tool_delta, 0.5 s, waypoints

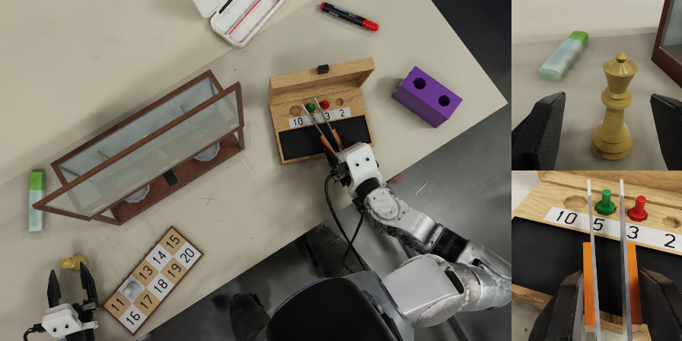R 152 914 213, -43 40 81, 88 -2 48, 29. L -337 900 -23, -29 12 95, 96 -1 29, 48. Camera 952, 0 98 18, 100 0 0

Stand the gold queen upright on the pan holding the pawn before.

R500500500500500500498 L486503512500499500499
